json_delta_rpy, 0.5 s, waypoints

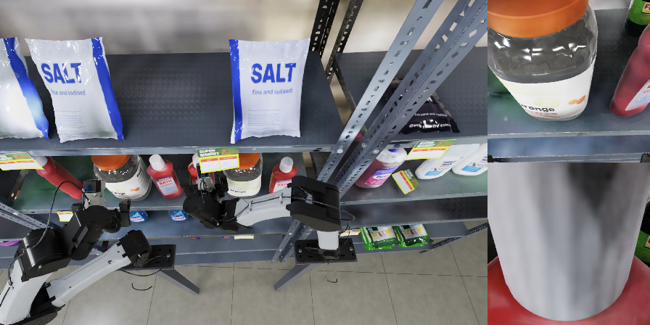R 227 98 541, 95 21 -22, 22 -97 1, 90. L 110 350 600, 83 0 -56, -2 -100 -3, 92. Camera -189 -9 1302, 52 -3 -86, -4 -100 2

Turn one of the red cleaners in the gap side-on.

{"right": {"position": {"x": 0.8, "y": 2.2, "z": -0.8}, "rotation": {"roll": 0.5, "pitch": -0.2, "yaw": -0.3}, "grip": 0.37}, "left": {"position": {"x": 0.0, "y": 0.0, "z": 0.1}}}
